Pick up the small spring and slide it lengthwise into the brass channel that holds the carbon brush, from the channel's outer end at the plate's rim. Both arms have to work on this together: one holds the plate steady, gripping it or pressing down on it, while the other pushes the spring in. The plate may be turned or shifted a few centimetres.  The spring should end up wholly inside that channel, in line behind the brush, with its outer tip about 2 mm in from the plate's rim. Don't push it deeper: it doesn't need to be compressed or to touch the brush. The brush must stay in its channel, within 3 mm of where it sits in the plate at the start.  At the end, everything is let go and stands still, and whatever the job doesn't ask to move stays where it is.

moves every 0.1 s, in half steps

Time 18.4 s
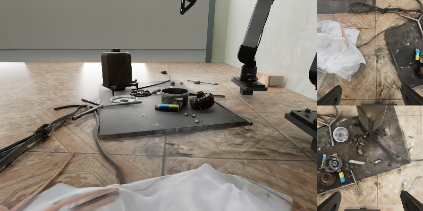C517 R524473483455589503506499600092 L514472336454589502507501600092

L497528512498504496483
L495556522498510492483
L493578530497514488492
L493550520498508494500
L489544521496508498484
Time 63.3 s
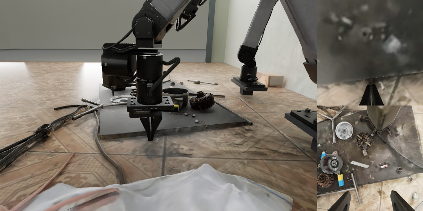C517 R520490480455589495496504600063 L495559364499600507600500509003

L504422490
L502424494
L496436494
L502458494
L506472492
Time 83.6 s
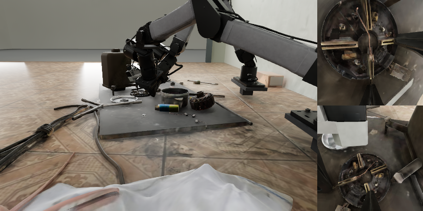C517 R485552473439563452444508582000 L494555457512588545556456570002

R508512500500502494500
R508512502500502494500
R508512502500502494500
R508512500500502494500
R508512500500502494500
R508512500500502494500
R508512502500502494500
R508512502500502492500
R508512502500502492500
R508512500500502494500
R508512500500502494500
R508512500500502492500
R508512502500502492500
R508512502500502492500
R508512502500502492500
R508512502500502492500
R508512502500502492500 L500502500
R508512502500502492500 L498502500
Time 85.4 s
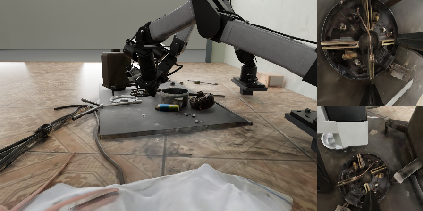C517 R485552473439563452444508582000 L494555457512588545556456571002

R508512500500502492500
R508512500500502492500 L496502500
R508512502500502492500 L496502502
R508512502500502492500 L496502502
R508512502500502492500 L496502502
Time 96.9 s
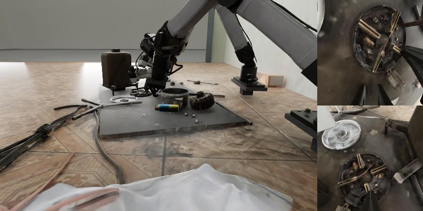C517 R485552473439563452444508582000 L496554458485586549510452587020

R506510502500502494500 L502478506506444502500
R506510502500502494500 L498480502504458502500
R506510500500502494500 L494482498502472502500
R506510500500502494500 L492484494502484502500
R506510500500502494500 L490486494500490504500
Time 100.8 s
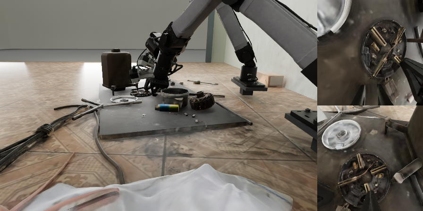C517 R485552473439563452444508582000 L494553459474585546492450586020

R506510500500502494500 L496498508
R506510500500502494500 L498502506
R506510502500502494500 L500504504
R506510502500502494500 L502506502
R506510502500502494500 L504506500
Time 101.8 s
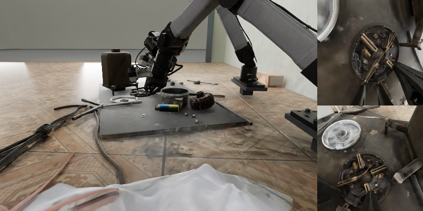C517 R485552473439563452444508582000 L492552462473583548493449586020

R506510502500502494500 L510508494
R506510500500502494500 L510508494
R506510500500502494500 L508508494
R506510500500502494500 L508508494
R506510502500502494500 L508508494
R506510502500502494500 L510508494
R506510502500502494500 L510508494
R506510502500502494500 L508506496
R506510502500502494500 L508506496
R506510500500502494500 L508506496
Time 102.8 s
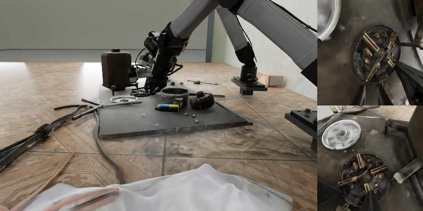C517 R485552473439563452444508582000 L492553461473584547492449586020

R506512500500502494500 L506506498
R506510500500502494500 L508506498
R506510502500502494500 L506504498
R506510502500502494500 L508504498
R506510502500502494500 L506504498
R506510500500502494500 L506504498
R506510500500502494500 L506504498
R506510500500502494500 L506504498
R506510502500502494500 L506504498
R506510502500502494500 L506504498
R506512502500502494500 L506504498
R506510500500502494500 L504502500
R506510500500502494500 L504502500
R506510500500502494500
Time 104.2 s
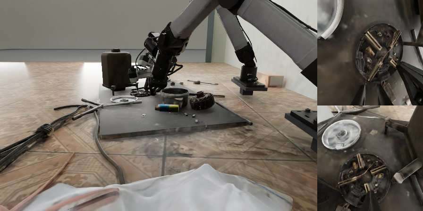C517 R485552473439563452444508582000 L493553461474585546492450586020

R506510502500502494500 L504502500
R506510502500502494500 L504504500
R506510502500502494500 L506506500
R506510500500502494500 L506508500498502498500
R506510502500502494500 L506508500
R506510502500502494500 L506506500
R506510502500502494500 L506504500
R506510500500502494500 L506502500
R506510500500502494500 L506502500
R506510500500502494500 L506502500
R506510502500502494500 L506502500
R506510502500502494500 L506502500
R506510502500502494500 L506502500
R506512500500502494500 L506502500
R506510500500502494500 L506502500
R506510500500502494500 L506502500
R506510502500502494500 L504502500
R506510502500502494500 L504502500
R506510502500502494500 L504502500
R506510500500502494500 L504502500
R506510500500502494500 L504502500
R506512500500502494500 L504502500
R506510502500502494500 L504502500
R506510502500502494500 L504502500
R506510502500502494500 L504502500
R506510500500502494500
R506510500500502494500
R506510502500502494500
R506510502500502494500
R506510502500502494500
R506510500500502494500 L500502500
R506510500500502494500 L498502500
R506510500500502494500 L496502502
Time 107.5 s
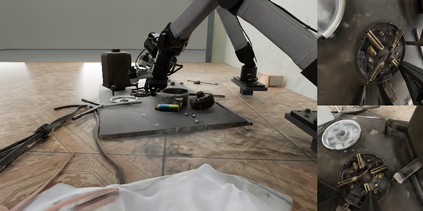C517 R485552473439563452444508582000 L493554460474585545492451587020

R506510502500502494500 L496502504
R506510502500502494500 L494502508
R506512502500502494500 L494502508
R506510500500502494500 L492502508
R506510500500502494500 L492502510
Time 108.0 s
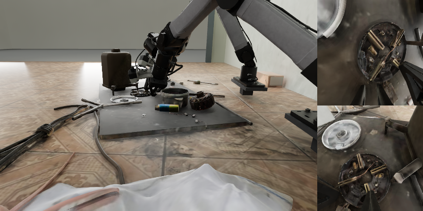C517 R485552473439563452444508582000 L493554460475586544491452587020

R506510502500502494500 L492502510
R506510502500502494500 L492502510
R506510502500502494500 L492502508
R506510500500502494500 L492502508
R506510500500502494500 L494502508
R506510500500502494500 L494502508
R506510502500502494500 L494502508
R506510502500502494500 L494502506
R506510502500502494500 L494502506
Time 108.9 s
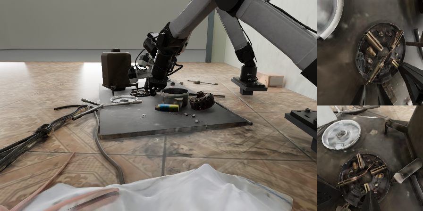C517 R485552473439563452444508582000 L492554461475586545492452587020

R506510500500502494500 L494502506
R506512500500502494500 L494502506
R506510500500502494500 L494502506
R506510502500502494500 L496502506
R506510502500502494500 L496502506
R506510502500502494500 L496502506
R506510500500502494500 L494502506
R506510500500502494500 L494502506
R506510502500502494500 L494502506
R506510502500502494500 L496502506
R506510502500502494500 L496502506
R506510500500502494500 L496502506
R506510502500502494500 L496502506
R506510502500502494500 L496502504
R506510502500502494500 L494502504
R506510500500502494500 L494502504
R506510500500502494500 L496502504
R506510500500502494500 L496502506
R506510502500502494500 L494502506
R506510502500502494500 L494500506
R506510502500502494500 L494500506
R506510500500502494500 L494500506504498502500
R506510500500502494500 L494500506
R506510500500502494500 L494500506
R506510502500502494500 L494500508
R506510502500502494500 L494500508
R506510502500502494500 L494500508
R506510500500502494500 L494500506
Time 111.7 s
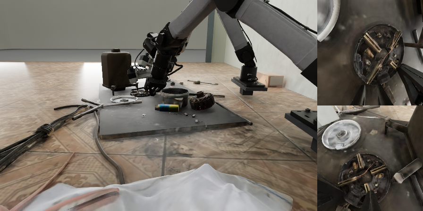C517 R485552473439563452444508582000 L492554461475586545492452587020

R506510500500502494500 L494500506
R506510500500502494500 L494500506
R506510502500502494500 L496500506
R506510502500502494500 L496500504
R506510502500502494500 L496500504
R506510500500502494500 L496500504
R506510500500502494500 L496500504
R506510502500502494500 L496500504
R506510502500502494500 L496500504
R506510502500502494500
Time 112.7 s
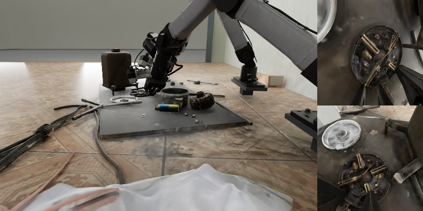C517 R485552473439563452444508582000 L491554462474585546492451587020

R506510500500502494500
R506510500500502494500
R506510500500502494500
R506510502500502494500 L502502496
R506512502500502494500 L506502494
R506510502500502494500 L508502490
R506510500500502494500 L511504485
R506510500500502494500 L513502481
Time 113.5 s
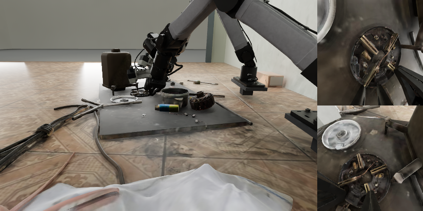C517 R485552473439563452444508582000 L491554462473584547492449586020

R506510502500502494500 L517500479
R506510502500502494500 L515502479
R506510502500502494500 L515502479
R506510500500502494500 L515502479494500496500
R506510500500502494500 L517502479494500496500
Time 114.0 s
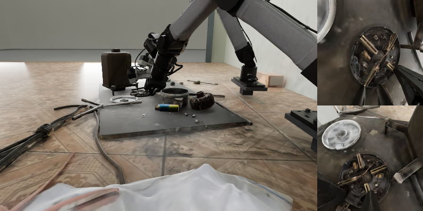C517 R485552473439563452444508582000 L491554462472583548493448585020

R506510500500502494500 L515502479494500496500
R506510502500502494500 L517502479494500494500
R506510502500502494500 L515502479494500494500
R506512502500502494500 L517502481494500494500
R506510500500502494500 L517502479494500494500
R506510500500502494500 L515502479494500496500
R506510500500502494500 L515502479494500496500
R506510502500502494500 L517500477492500494500
R506512502500502494500 L521500475490500492500
R506510502500502494500 L523496473490500490500
R506510502500502494500 L525492471488500491500
R506510500500502494500 L523486471488500491500
R506510500500502494500 L523482471488500491500
R506510500500502494500 L523476471488500491500
R506510502500502494500 L523470471490500490500
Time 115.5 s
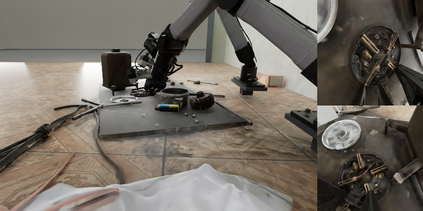C517 R485552473439563452444508582000 L492554462473584548492449585020

R506510502500502494500 L523462473490500490500
R506510502500502494500 L519456475492500492500
R506510500500502494500 L517448479492500494500
R506510500500502494500 L515442483494500496500
R506510500500502494500 L511442485
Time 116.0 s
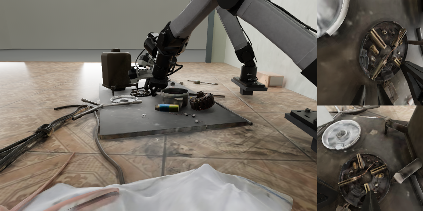C517 R485552473439563452444508582000 L494554460476587544490453588020

R506510502500502494500 L507442488
R506510502500502494500 L506442492
R506510502500502494500 L506442494
R506510500500502494500 L504442496
R506512500500502494500 L504442496
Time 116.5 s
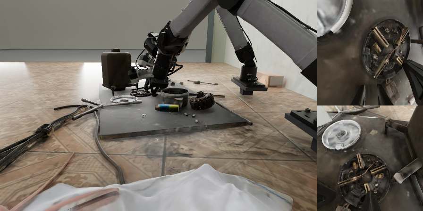C517 R485552473439563452444508582000 L494554459477587543490454588020

R506510500500502494500 L504442496
R506510502500502494500 L504442496
R506510502500502494500 L504442496
R506510502500502494500 L502442496
R506510500500502494500 L504442496
R506510500500502494500 L500442500504502504500
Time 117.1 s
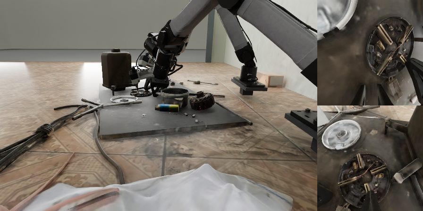C517 R485552473439563452444508582000 L495554458478589541489456589020

R506510500500502494500 L496442504506502506500
R506510502500502494500 L494442504506502506500
R506510502500502494500 L496442506506502506500
R506510502500502494500 L496442506506502506500
R506510500500502494500 L496442506506502506500
R506510500500502494500 L494442506506500508500
R506510502500502494500 L494442506506500508500
R506510502500502494500 L492446508508502508500
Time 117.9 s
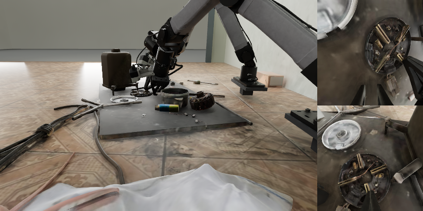C517 R485552473439563452444508582000 L495552458478588541489456589020

R506510502500502494500 L494456506506502506500
R506510500500502494500 L496464504506502504500
R506510500500502494500 L496464504504502504500
R506510500500502494500 L496464506504502506500
R506510502500502494500 L496464506504502506500
R506510502500502494500 L494464506506502506500
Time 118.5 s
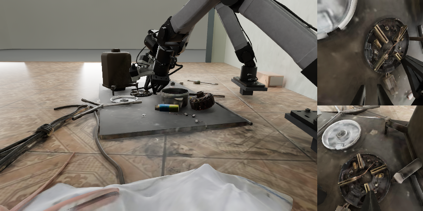C517 R485552473439563452444508582000 L495551457478589541489456589020

R506510502500502494500 L494464506506500506500
R506508500500502494500 L494450506506500506500
R506506500500502494500 L494436508506502506500
R506504500500502494500 L492410506506500506500
R506502502500502494500 L492386508506502508500
R506500502500502494500 L490366506508502508500
R506500502500502494500 L492360502506502506500
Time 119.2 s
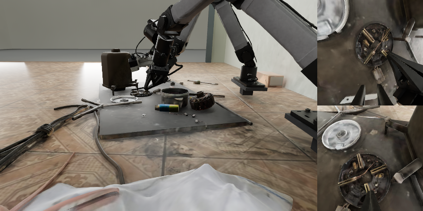C517 R485552473439563452444508582000 L494540459477588542489455589020

R506498500500502494500 L496384498504502504500
R506496500500502494500 L497396482502502502513
R506494500500502494500 L496404464500502500513
R506494502500502494500 L495424466500502500507
R506492502500502494500 L490414456502502504510
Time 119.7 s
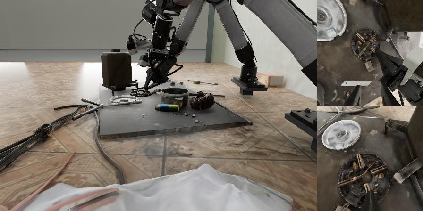C517 R485552473439563452444508582000 L493526456477588542488455589035

R506490502500502494500 L490410448504502504510
R506490500500502494500 L494422458504504504505
R506486500500502494500 L496426446504504504510
R506484500500502494500 L499436434502504504510
R506484502500502494500 L504454444500504502506
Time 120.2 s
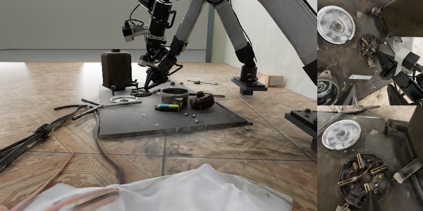C517 R485552473439563452444508582000 L491515447476587543488454588051

R506480502500502494500 L501454436500504502511
R506474502500502494500 L499456430502506502510
R506474502500502494500 L505470440500506500505
R502462502 L501466432502504502510
R500450502 L503464428502506502510
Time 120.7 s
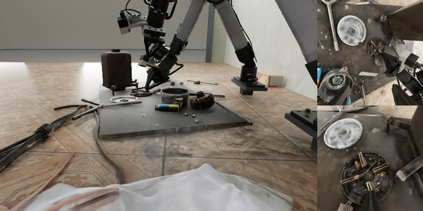C517 R486552473441564451444511582000 L490510435476588542488454588069

R496450502 L508472444502506502506
R488428507 L501468436502506504511
R478404509504502510500 L505470430502506504510
R468398511507502518500 L507476442502506502505
R473376519507500522531 L505474438502506502510
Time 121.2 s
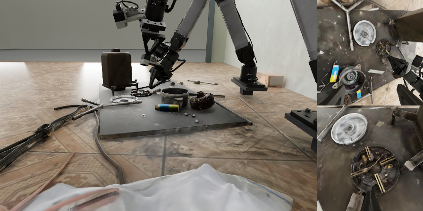C517 R490549472446569451446517583006 L489506423476588542487454588083

R489368523507500522531 L505476438504506504510
R493374522507500520520 L511484441502506502506
R505374530507500522531 L508484460502506502500
R515388533507498520531 L507484484504508504500
R523396533505496520516 L510490496502508502500
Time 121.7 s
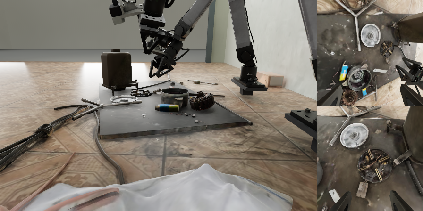C517 R495537476445569453449516584061 L489504415476587542488454588091

R513410521505494520500 L510492496502506502500
R513420513503492520531 L510490496
R510426510503490520531 L510490496
R511426514503492522516 L508490496
R509426514505492522500 L510490496
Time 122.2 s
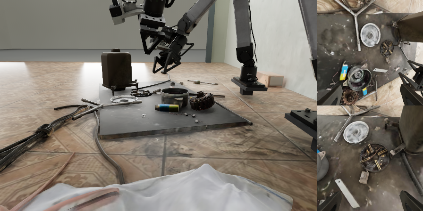C517 R500533480446570453449517584091 L489504415476587542488454588091

R504428510505492524500 L510490496
R502432506505492522500 L510490496
R502434506503492522500 L508490496
R502434506503494522500 L510490496
R502434508505494522500 L508490496
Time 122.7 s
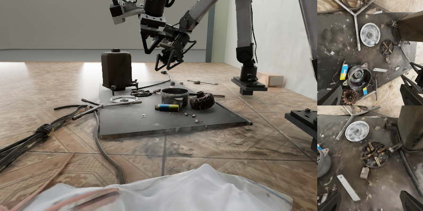C517 R503531481445569453449517584091 L489504415476587543489454588091

R498436504505494522500 L508492496
R494440502505494522500 L506494496
R492444500503494522500 L506494496
R490446500503494522500 L504492498
R490446500503494522500 L502494498
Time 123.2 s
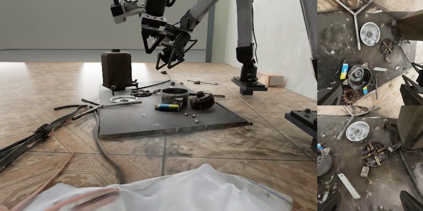C517 R504530482445569453448516584091 L490504415476587543490454588091

R490446498505494520500 L502494498
R490446500505494520500 L502494498
R490446500505496520500 L502494498
R488446501505496520500 L502494498
R488446501505496522500 L502496498
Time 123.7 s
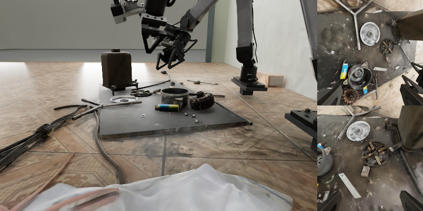C517 R504530482445569452448516584091 L490504415476587543490454588091

R488446501505496522500 L500496498
R488446501505496522500
R488446501505496520500
R488446501505496520500
R488452501503496518500
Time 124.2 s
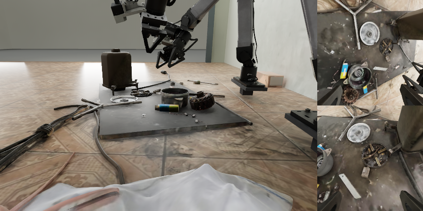C517 R504528482444568453447515584091 L490503415476587543490453588091

R490458500503496516500
R490460502503496516500
R490460502503496516500
R490460502503496516500
R488462503505496516500
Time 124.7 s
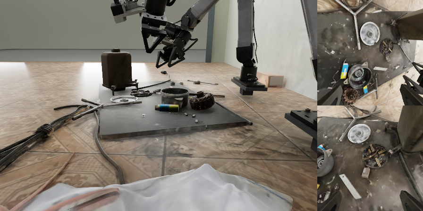C517 R504528481444568452447515583091 L490504414476587543490453588091

R488462503505496516500
R488462503505496514500
R490462502503498514500
R490462502505498514500
R488462503505498516500
R490462502503498514500
R490462502503498514500
R490462502503498514500
R490462502503498514500
R490462502503498514500
R490462502503498514500
R490466502503498512500
R492474502502498510500
R494486502502498506500
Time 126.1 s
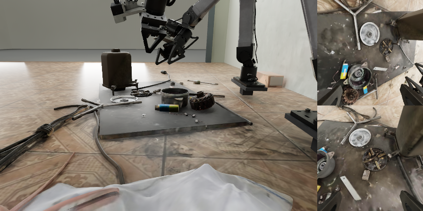C517 R503524481441565452446512583091 L490503414476587544490453588091

R494490504
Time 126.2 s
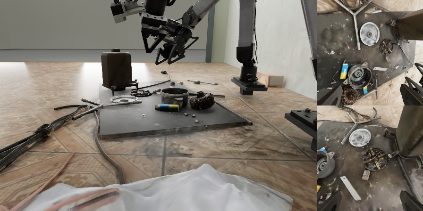C517 R503524481441565452446512583091 L490503414476587544490453588091

done
